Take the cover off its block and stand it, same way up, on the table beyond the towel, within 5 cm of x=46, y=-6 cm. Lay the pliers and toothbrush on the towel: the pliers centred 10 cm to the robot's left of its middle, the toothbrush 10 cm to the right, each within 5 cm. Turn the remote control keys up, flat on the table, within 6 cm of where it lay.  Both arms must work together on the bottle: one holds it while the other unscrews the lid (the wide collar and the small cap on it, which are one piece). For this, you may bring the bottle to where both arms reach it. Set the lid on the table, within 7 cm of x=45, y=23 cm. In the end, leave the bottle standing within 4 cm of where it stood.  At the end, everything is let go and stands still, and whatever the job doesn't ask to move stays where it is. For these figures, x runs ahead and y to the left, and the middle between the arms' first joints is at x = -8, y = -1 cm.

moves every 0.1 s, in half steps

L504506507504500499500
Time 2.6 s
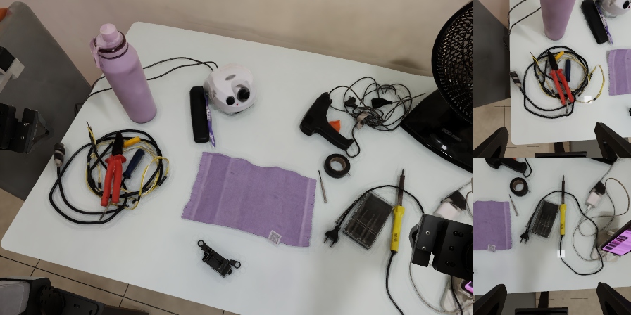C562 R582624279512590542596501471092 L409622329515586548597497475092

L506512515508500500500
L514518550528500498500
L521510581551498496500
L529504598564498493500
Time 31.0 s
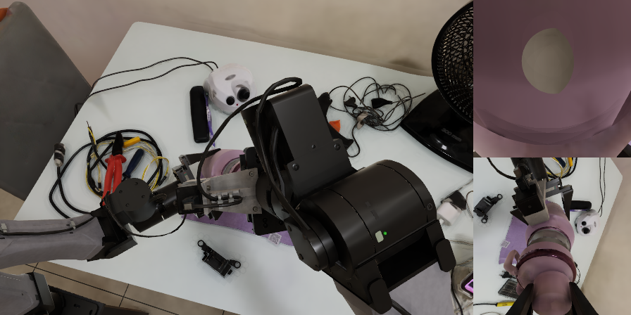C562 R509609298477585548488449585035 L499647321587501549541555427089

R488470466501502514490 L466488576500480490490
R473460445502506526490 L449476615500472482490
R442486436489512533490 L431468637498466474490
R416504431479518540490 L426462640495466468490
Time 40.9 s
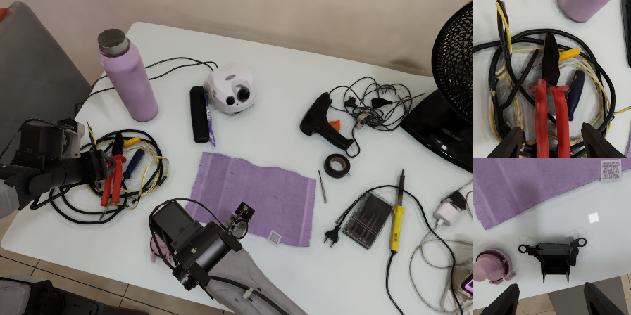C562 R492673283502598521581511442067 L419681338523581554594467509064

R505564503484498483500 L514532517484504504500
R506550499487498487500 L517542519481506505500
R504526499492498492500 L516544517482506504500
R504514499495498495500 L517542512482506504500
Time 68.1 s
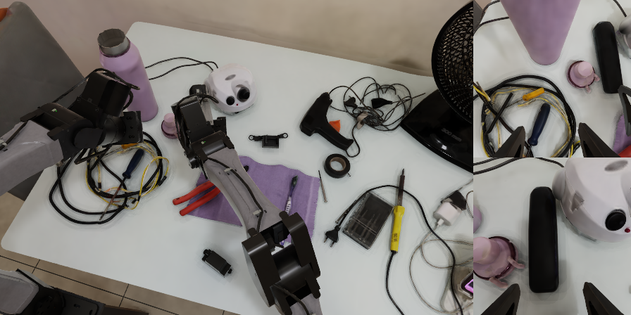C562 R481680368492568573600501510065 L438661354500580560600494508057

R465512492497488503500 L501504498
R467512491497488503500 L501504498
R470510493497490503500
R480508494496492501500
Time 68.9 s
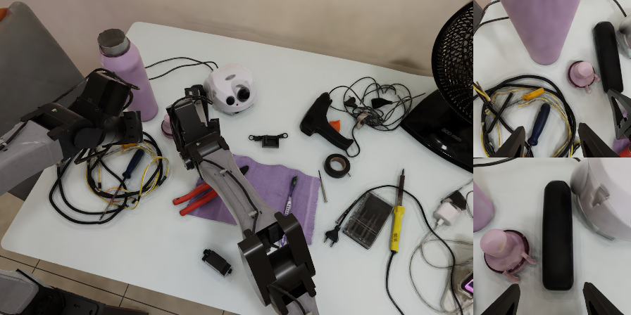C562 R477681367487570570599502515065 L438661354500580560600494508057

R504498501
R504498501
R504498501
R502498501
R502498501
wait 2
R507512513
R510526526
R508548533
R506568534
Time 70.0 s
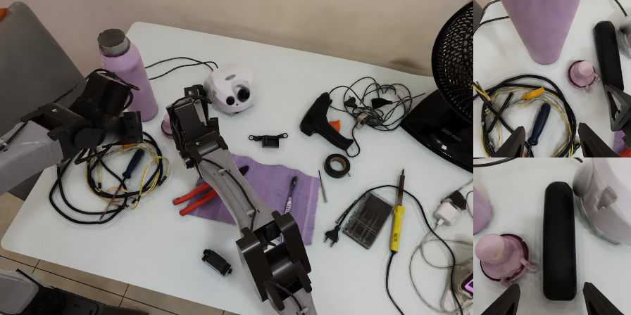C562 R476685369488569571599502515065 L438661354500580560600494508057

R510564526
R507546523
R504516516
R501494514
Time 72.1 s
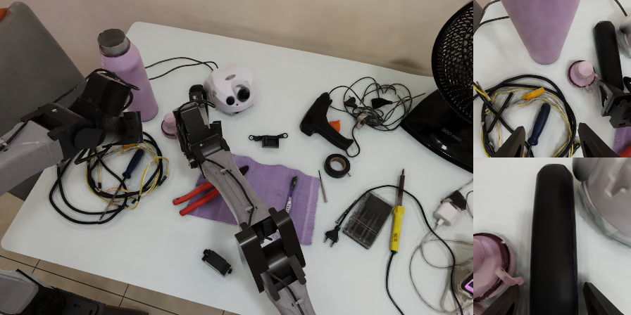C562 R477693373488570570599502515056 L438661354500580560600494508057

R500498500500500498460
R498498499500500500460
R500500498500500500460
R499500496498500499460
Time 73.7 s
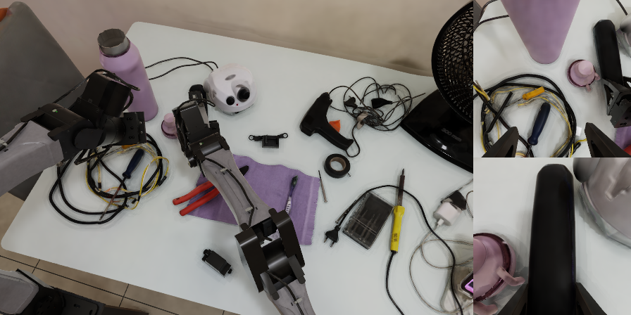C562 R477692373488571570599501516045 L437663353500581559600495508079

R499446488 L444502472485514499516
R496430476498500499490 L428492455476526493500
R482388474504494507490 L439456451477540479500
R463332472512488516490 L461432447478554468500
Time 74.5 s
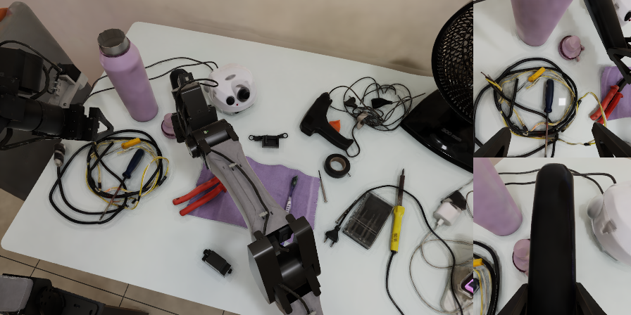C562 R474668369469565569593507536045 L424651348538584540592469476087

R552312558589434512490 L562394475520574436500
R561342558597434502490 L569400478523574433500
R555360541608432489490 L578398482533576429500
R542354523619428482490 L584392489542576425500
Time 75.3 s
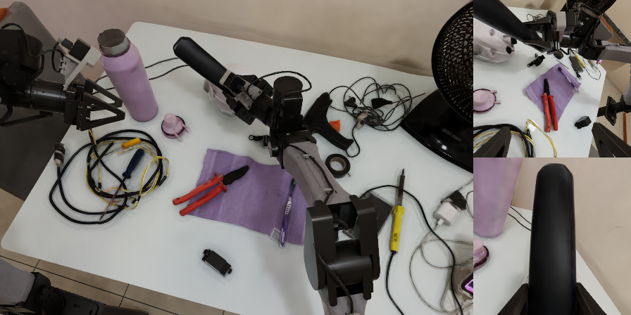C562 R500653382431514571555445563045 L447635349592539509531445422087

R548420450664448437490 L584468501533546474500
R538460436659454432490 L560470500528532477500
R518474418657460433490 L532466497519518483500
R504466404657466435490 L517466494515512484500
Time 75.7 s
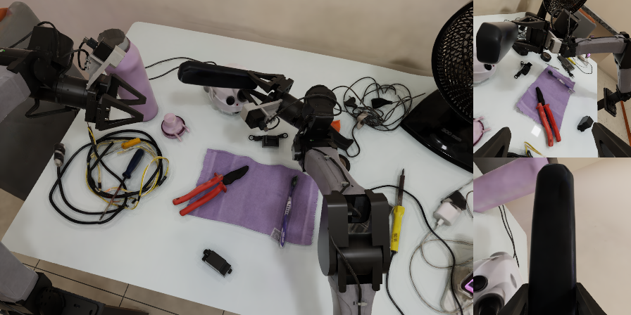C562 R509649377418490556521403515045 L455636349594533499516451414087

R477440390659470440490 L511466495511508487500
R458422382660472444490 L510468498509508488500
R434402386650474455490 L510470498508506490500
R421388391640476465490 L510470498508506490500
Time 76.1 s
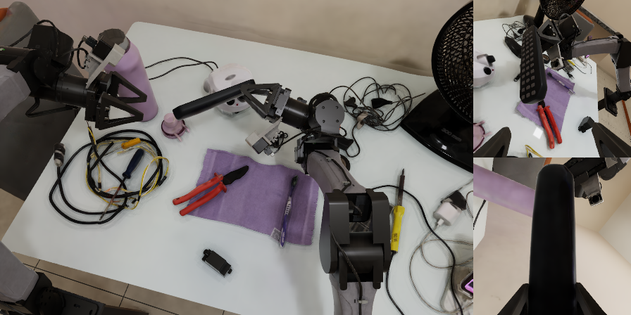C562 R505641365407482532499414450045 L456634350595531498514453413087

R411378410616480477490 L507476496506506490500
R413364428598484487490 L505484495503504493500
R438386447571490496490 L503492497
R464406461553496500490
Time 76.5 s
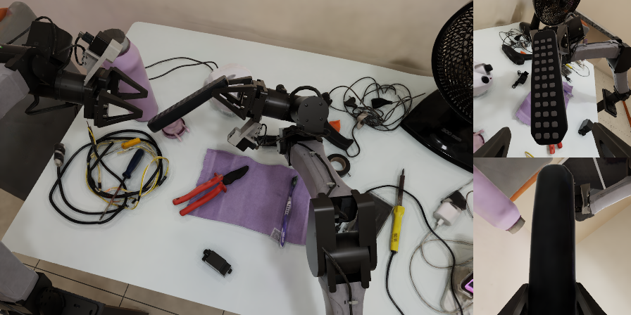C562 R491628356403480513501444417045 L457631349596527497510455411087

R486436475533500501490
R496452482519502502490
R497458486513502503490
R497458486509502504490
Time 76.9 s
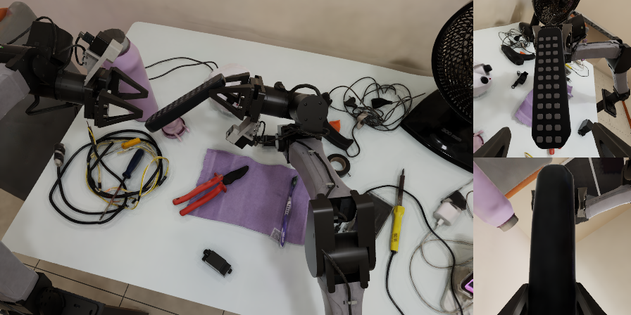C562 R491627355403480510501450414045 L457631349596527497510455411087

R497458488509502504490
R497456488509502504490
R497458488509502504490
R497458488507502504490
R498460490507502504490
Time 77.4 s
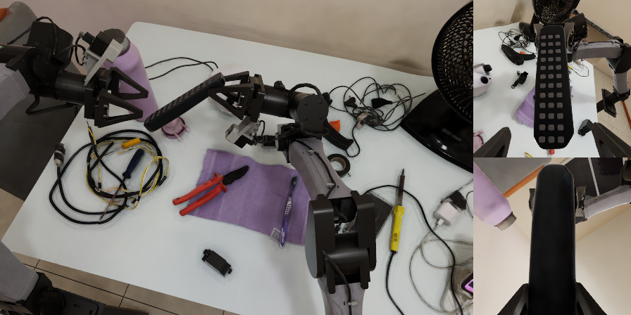C562 R490625354403480510501452412045 L457631349596527497510455411087

R500468492505502505490
R502484500
R503500505
R502508508494502501490
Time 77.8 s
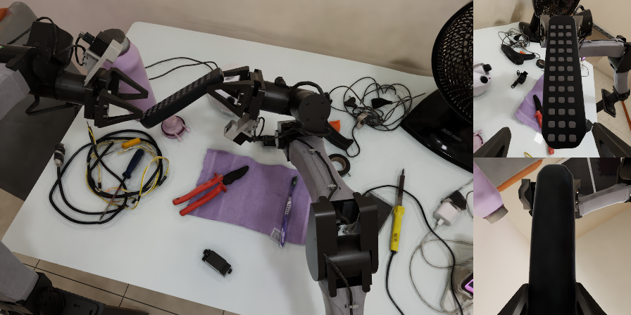C562 R490620352403478509502456410045 L457631349596527497510455411087

R502508508494502501490
R501510506
R501510506
R501512504
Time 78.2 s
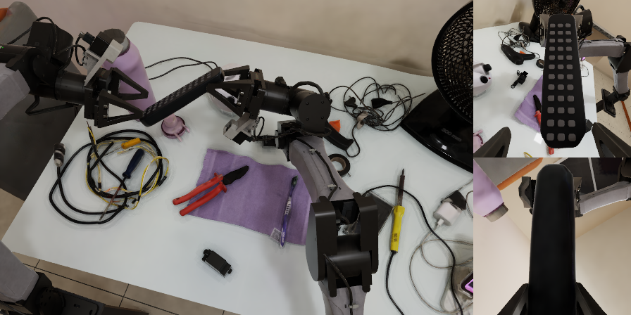C562 R490620353403477510501455411045 L457631349596527497510455411087

R501512504
R501512504
R501510504
R501508504
R501508504
R500508502
R500506502 L512504491500504502500
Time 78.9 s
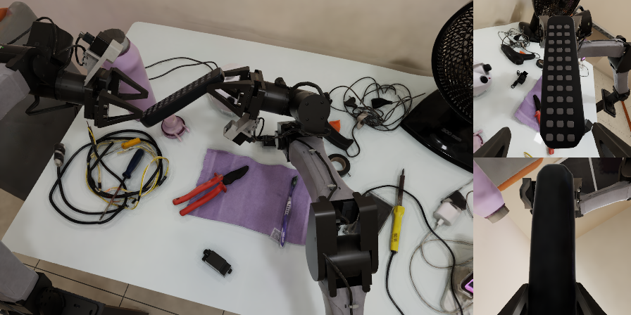C562 R490621353403477510501454411045 L457631349596527497510455411087

R500506502 L525508484499508502500
L541514480496512501500
L547518483496514501500
L541518490496512501500
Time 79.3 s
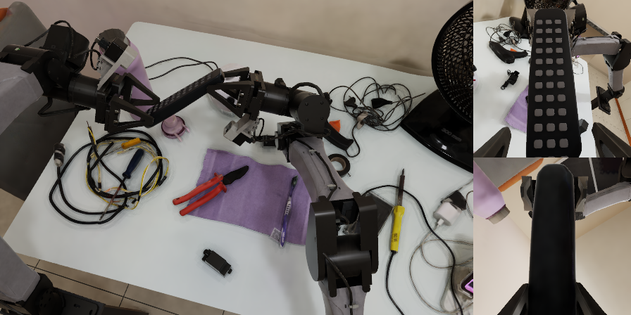C562 R490621353403478510501454411045 L464633346596527489504452412087

L532512497500510502500
L517502502
L506498501
L500498500
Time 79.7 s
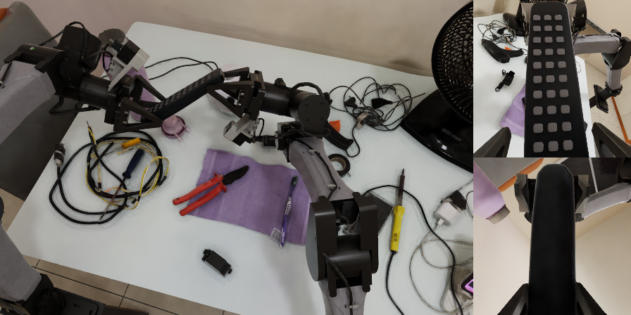C562 R490621353403478510501454411045 L467634346595528486501452412087

hold
hold
L500500500502500500460
L498500500502500500460
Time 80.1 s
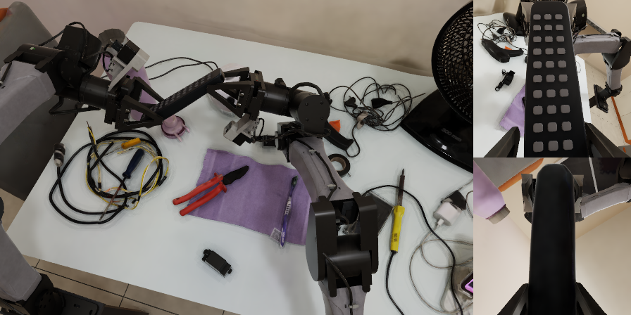C562 R490621353403478511501454411045 L467634346595528486501451413061

L500498500502500500460
L499500502504500501460
L499500502504500501460
L499500502504500501460
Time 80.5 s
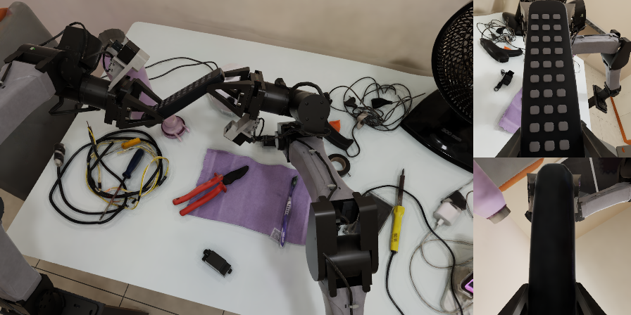C562 R490621353403478511501454411045 L467634345595527486501451413053

hold
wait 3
R500500500500500500530
R500500500500500500530
R500500500500500500526
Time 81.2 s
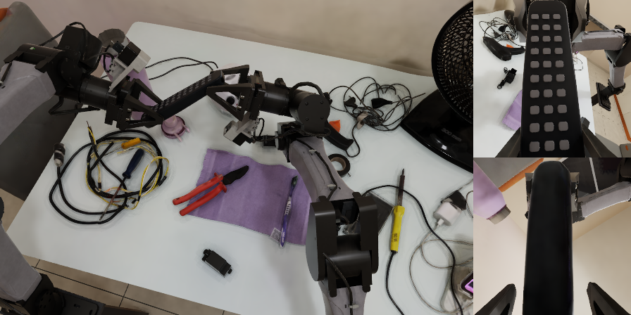C562 R490621353403478511501453412073 L466636346594530487503453412053

L502492500
L503488497496500493490
L503488497496500493490
L503488497496500493490
L503488495496500493490
L501490498497500495490
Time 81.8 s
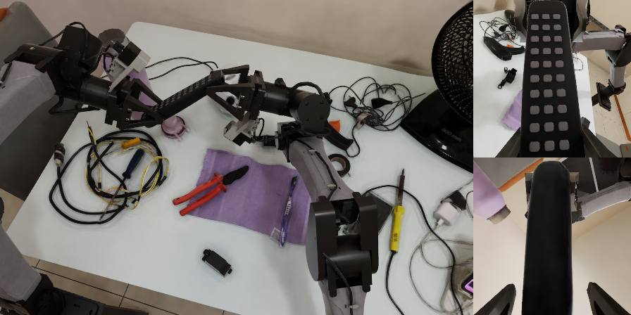C562 R490621353403478511501453412073 L466635346595530487502453412053

L501492498
L501494496
L501496498
hold
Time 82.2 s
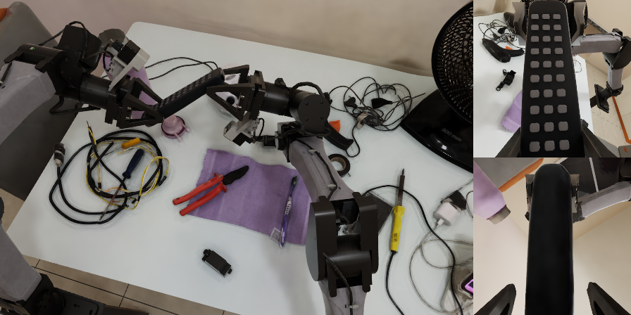C562 R490621353403478511501453412073 L467635346595528486502452412053

hold
hold
hold
hold
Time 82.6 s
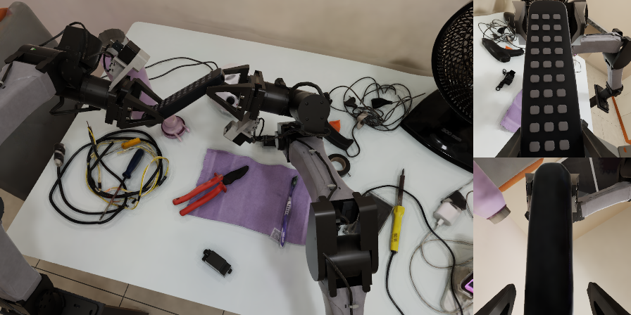C562 R490621353403478511501453412073 L467635346595528486502452412053

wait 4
R514504499 L492496500
R526506498 L484494502
R539510491504498499500 L462504495494500512490
R552516486505498497500 L442514489491500523490
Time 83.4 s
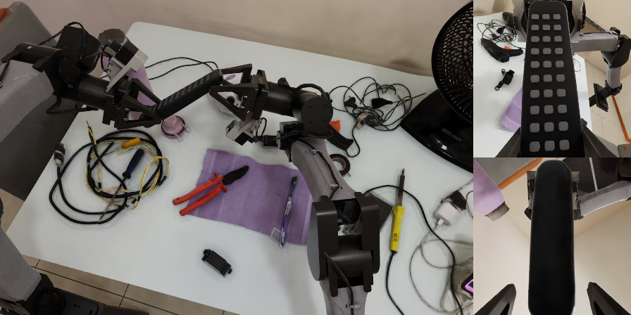C562 R493620353403476511501455411073 L465633345595529486502453412053

R572506493498502499500 L423540495493496549490
R582498501487508499500 L415578495490492572490
R577486494482510500500 L425600505488488591490
R567466480484512502500 L431604514490484599490
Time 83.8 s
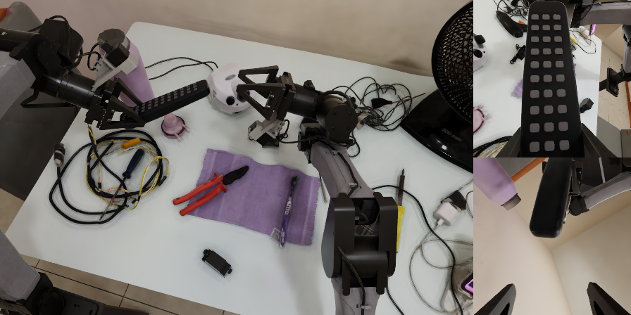C562 R506621354405476519495450413073 L455638346584554492519458411053

R544444469492510502500 L445592529495472600490
R526438469499508502500 L457586537495462600490
R512458481499506504500 L475578543498446595490
R507488496495504503500 L481564558506432589490
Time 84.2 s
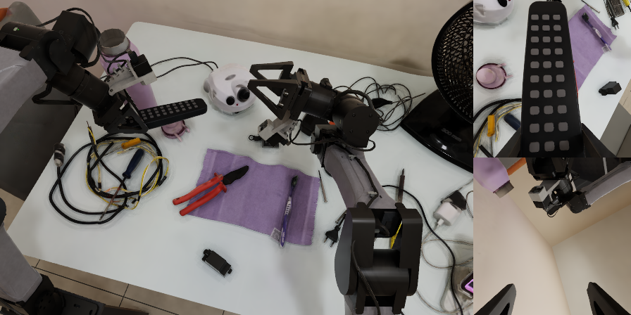C562 R509613349406475521493452413073 L453646347555584501547470417053

R508506506492502502500 L491558574516412576490
R506506507492502502500 L498546589530398567490
R506504507492502502500 L516542605542382548490
R505504505494502501500 L528546613551370533490
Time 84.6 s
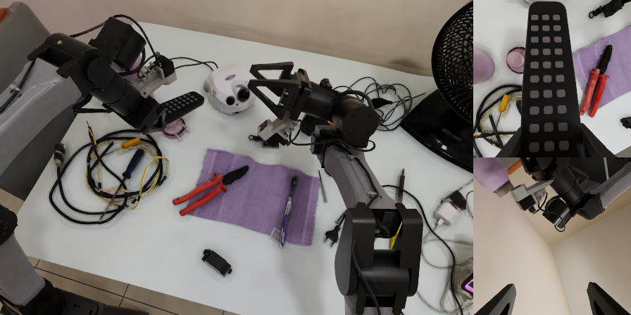C562 R510613350406475522493451413073 L458651352525593525581494442053

R505506505494502501500 L542562620555360514490
R505504503 L554576627558354501490
R505500503 L560596626559360488490
R502496500 L564604623561368482490
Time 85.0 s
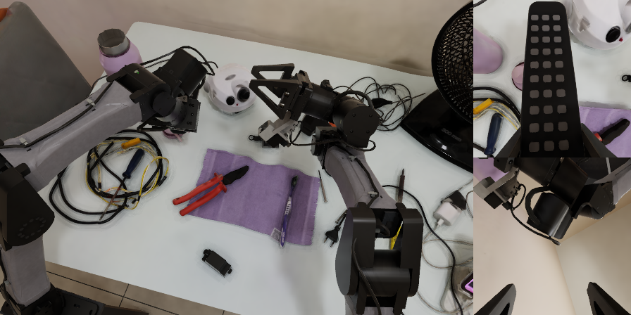C562 R510614350406475523492449414073 L471666362501588547600501497053

R500496498 L555592602554392483490
R500496498 L546576584546414485490
R499496496 L523548564539436491490
R499496496 L507528556534452498490
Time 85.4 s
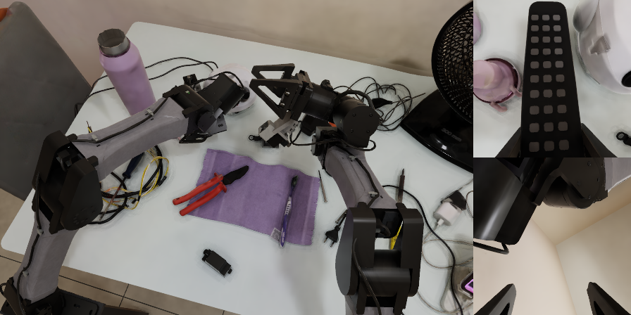C562 R510614351406475524492448415073 L480680369490584554594490533053

R499496496 L494510546530466505490
R499494496 L489502542527478510490
R499494496 L487500534524484513490
R500494498 L486502530520488516490
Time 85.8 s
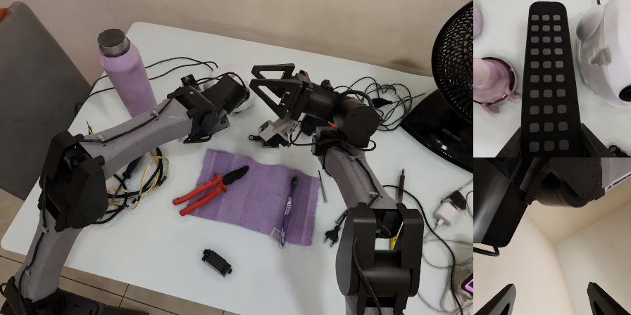C562 R510614350406475523492449415073 L481681371488582556591485540053

L486504528520490516490
L486504528518490516490
L486504526516492517490
L484500520514492515490
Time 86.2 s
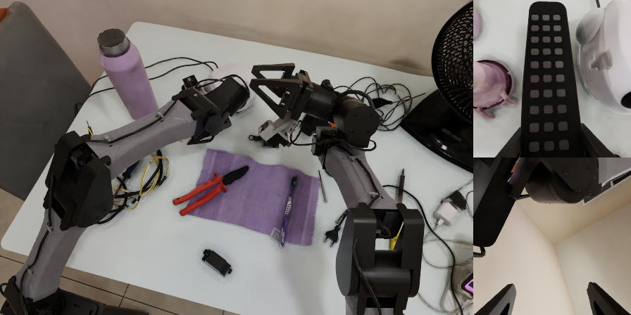C562 R510613350406475523492449414073 L481683372485580559590487541053

L483492516513494511490
L484486512510494508490
L490486509508496506490
L493490504505498503490
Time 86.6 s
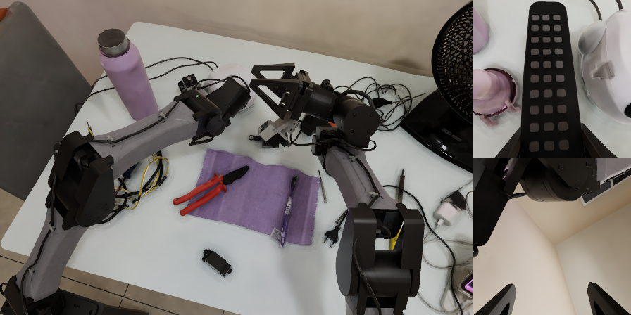C562 R510613350406475523492449414073 L480682374481576562590488542053

L496496501
hold
hold
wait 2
L497502497
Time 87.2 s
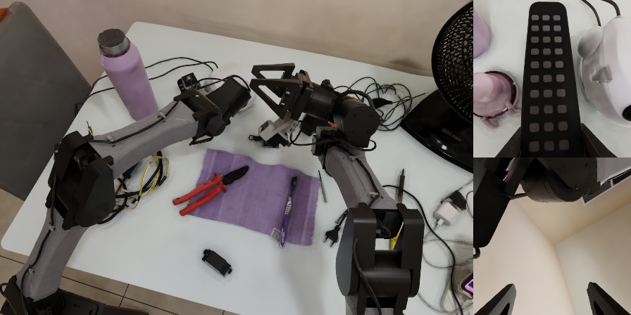C562 R510613350406475523492449414073 L479681375480575563590488543053

L497502497
L497500497
hold
L500496498
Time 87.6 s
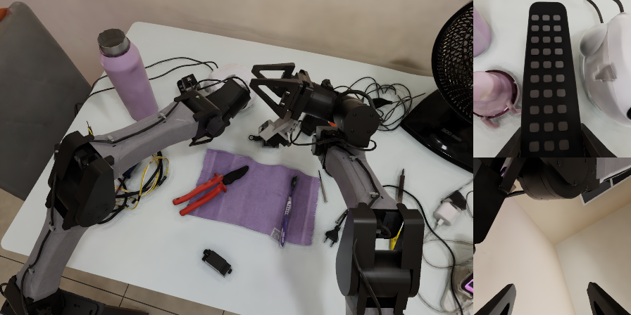C562 R510613350406475523492449414073 L479682374480575562590489543053

L500494500
L502494500
L502492500
L502510500498500500490
L502528500495500503490
L502544501493500506490
L502562501492500508490
L502568500490500509490
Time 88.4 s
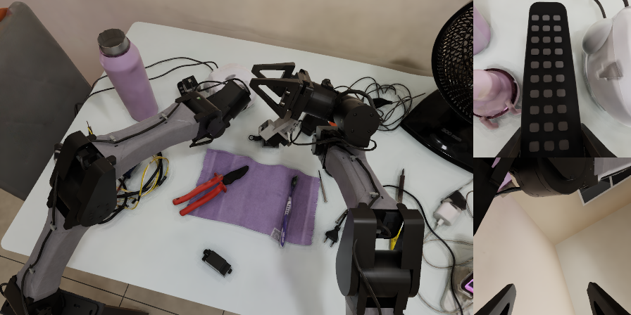C562 R510613350406475523492449414073 L479685374479576561590490543053

L502568500490500509490
L502550501493500506490
L505534503
L505526503
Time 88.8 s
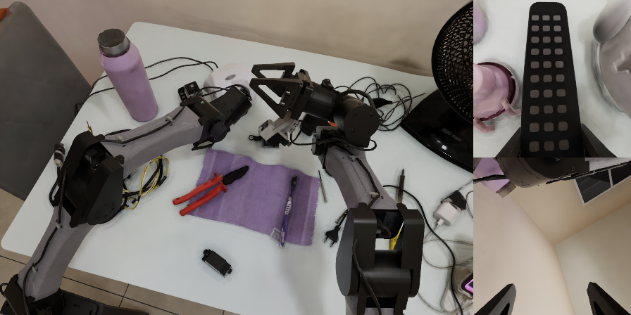C562 R510613350406475523492449414073 L478689374477577560590493543053

L505524503
L505524503
L505524503
L502524501
L500520498
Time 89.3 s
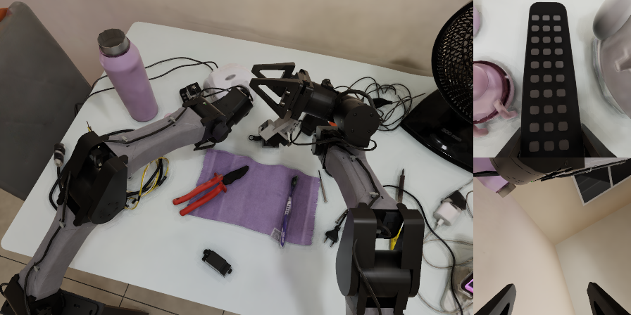C562 R510613350406475523492449414073 L479691374477577559590494543053

L500510498
hold
hold
hold
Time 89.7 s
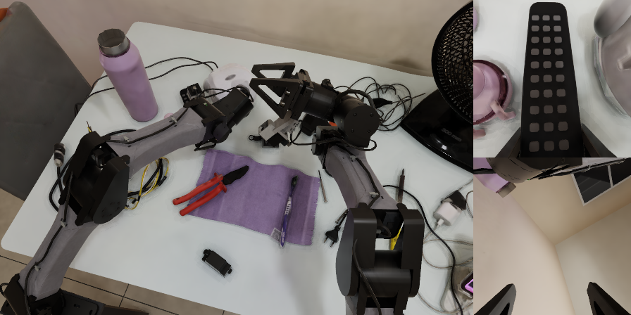C562 R510613350406475523492449414073 L479692375477577559590494543053

L497502497
L497502497
L497502497
L497502497
L497502497
hold
L498502499498500500522
L500502498498500500522
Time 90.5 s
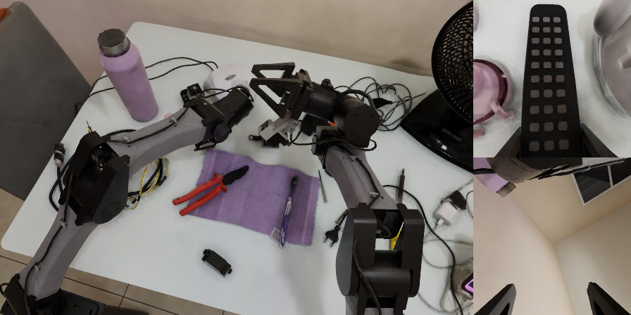C562 R510613350406475523492449414073 L479692375477577559590494543064

L500500498500500500519
hold
L500502498
L498500500
L500500500
L500500500
L500500500
hold
L500486498
L500472498
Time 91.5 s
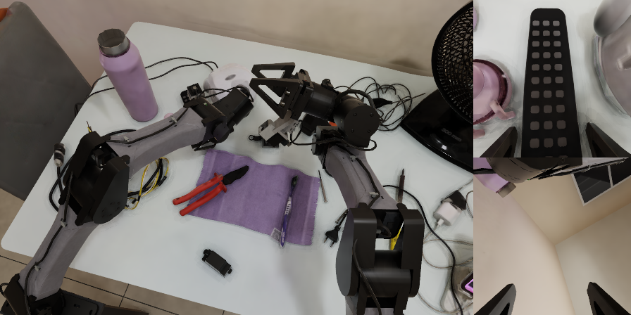C562 R510613350406475523492449414073 L479692374477577559590494543074

L499446494
L501420494
L498418490503500495500
L492424485504500491500
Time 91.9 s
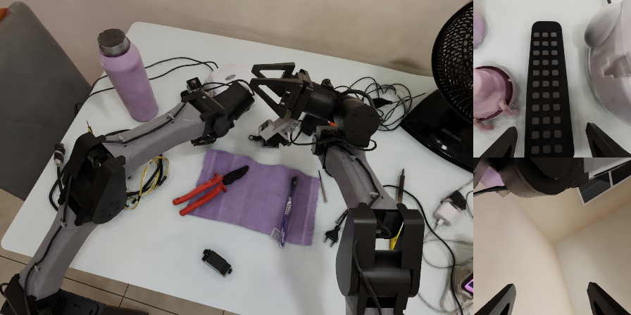C562 R510613350406475523492449414073 L479686375477577559590494543074

L487442480506502488500
L487452480507502484500
L495462489508502482500
L507466503510502481500
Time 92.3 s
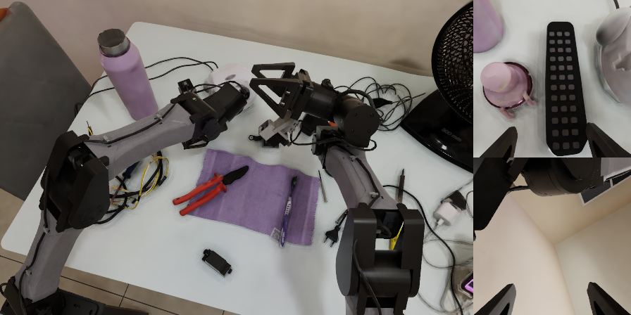C562 R510613350406475523492449414073 L476683370478578558590493543074

L514468509510502483500
L514468509509502486500
L512466507507502488500
L508466506507500488500
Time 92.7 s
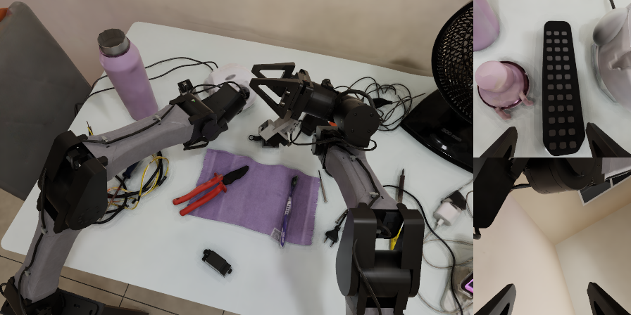C562 R510613350406475523492449414073 L477683370480578559590491542074

L508466506508500490500
L508468506506500490500
L505478505504500493500
L503494503
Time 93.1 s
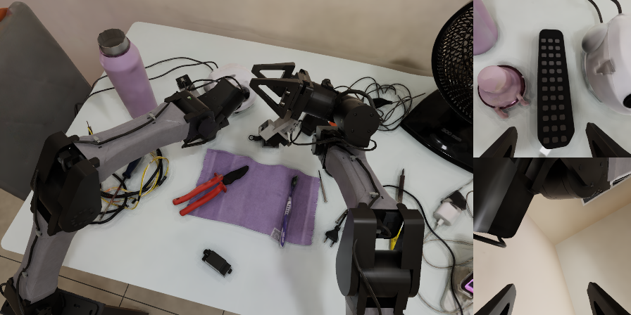C562 R510613350406475523492449414073 L478679371484577562590485542074

hold
L500506498
L500506498
L498504499
L498504499
L498504499
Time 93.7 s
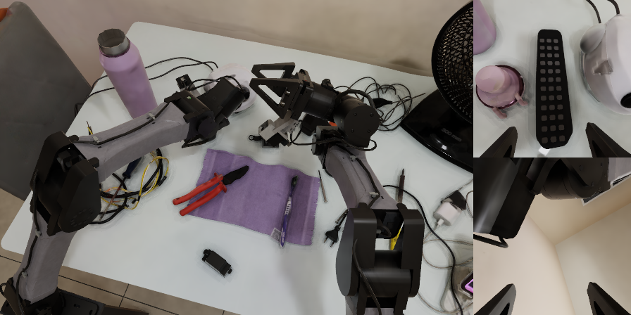C562 R510613350406475523492449414074 L478679371484577562590485542074

hold
hold
hold
hold
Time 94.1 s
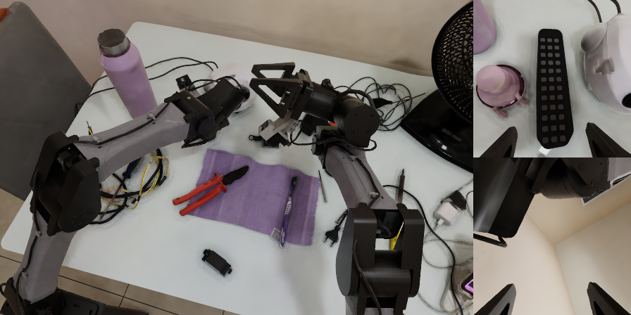C562 R510613350406475523492449414074 L478679371484577562590485542074

hold
hold
hold
hold
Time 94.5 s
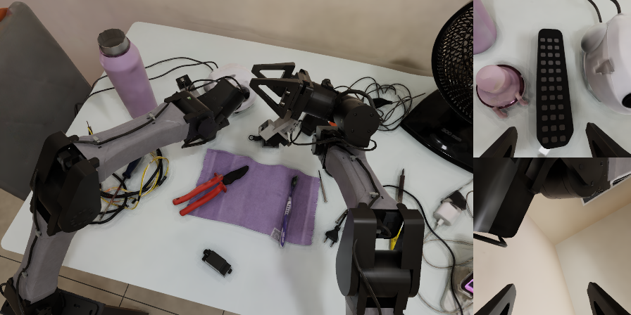C562 R510613350406475523492449414074 L478679371484577562590485542074

hold
hold
hold
hold
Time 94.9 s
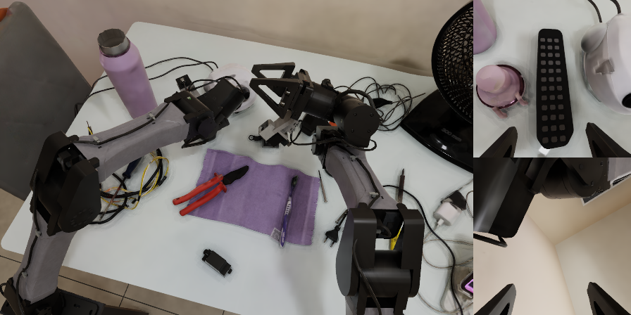C562 R510613350406475523492449414074 L478679371484577562590485542074

done
